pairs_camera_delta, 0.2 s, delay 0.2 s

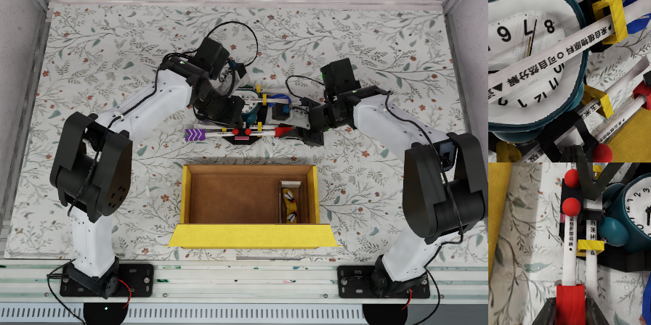R 95 -74 881, -68 19 70, -2 -97 25, 26. L -13 -94 879, 51 31 80, 78 22 -58, 0. Camera 867, 1 -31 -95

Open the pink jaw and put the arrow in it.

R: position x=+0 y=+0 z=-3 rotation rx=+0.0 ry=+0.3 rz=+0.0 grip=-7 | L: position x=+0 y=-7 z=-17 rotation rx=+0.4 ry=-0.2 rz=-0.1
